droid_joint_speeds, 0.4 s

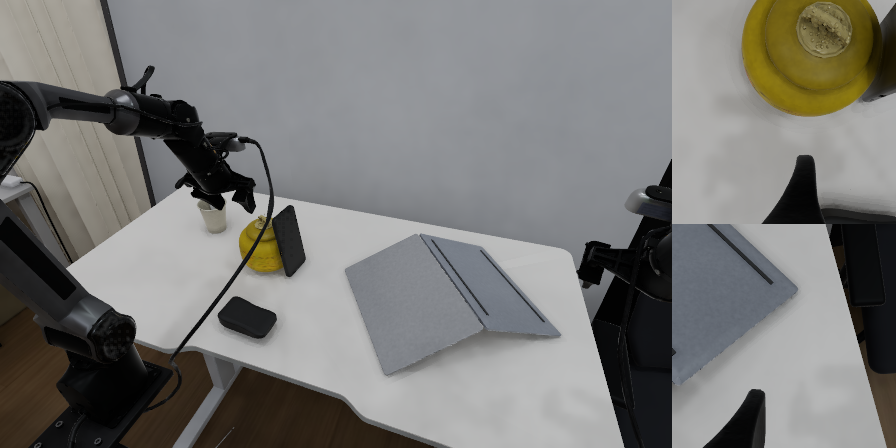R joints -15 60 -42 3 43 -3, 258 -364 270, 51 -12 -85, -22 -97 0, 100. L joints 1 82 -54 -5 41 2, 334 294 228, 40 -9 -91, 1 -100 10, 66. Camera -189 -102 620, 77 27 -58, 33 -95 0

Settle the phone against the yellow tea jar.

[0.00, 0.00, 0.00, 0.00, 0.00, 0.00, 0.01, -0.01, 0.28, -0.15, -0.25, 0.01, 0.35, 0.55]
